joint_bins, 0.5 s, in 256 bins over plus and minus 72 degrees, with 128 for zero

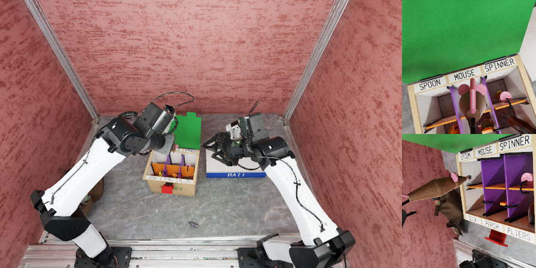R joints 21 76 86 -56 -36 55, 276 -92 323, 32 74 -59, -15 -57 -81, 51. L joints -44 97 119 -77 -16 -17, 310 61 329, 58 -19 -79, -37 -93 -4, 3. Camera -117 -56 892, 63 0 -77, 0 -100 1

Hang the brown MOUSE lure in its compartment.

128 128 128 128 128 128 145 127 128 129 127 127 128 0
